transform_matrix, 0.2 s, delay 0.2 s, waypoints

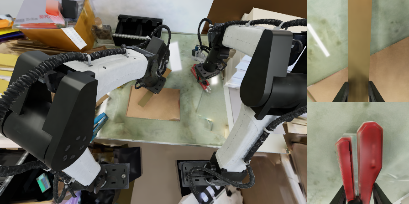R 390 -233 27, -1 0 -100, 40 -92 -1, 39. L 343 -7 46, 21 -17 -96, -56 -83 3, 29. Camera 52 8 569, 39 -2 -92, -3 -100 0
right matrix: 0.918 0.395 -0.010 0.390 0.395 -0.919 0.001 -0.233 -0.009 -0.005 -1.000 0.027; gripper: 0.039
left matrix: 0.804 -0.557 0.209 0.343 -0.531 -0.830 -0.170 -0.007 0.268 0.026 -0.963 0.046; gripper: 0.029

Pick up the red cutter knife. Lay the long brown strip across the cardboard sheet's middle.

right matrix: 0.149 0.989 -0.017 0.392 0.989 -0.149 -0.008 -0.227 -0.010 -0.015 -1.000 0.037; gripper: 0.000
left matrix: 0.911 -0.245 0.331 0.314 -0.230 -0.969 -0.085 0.009 0.342 0.001 -0.940 0.056; gripper: 0.024
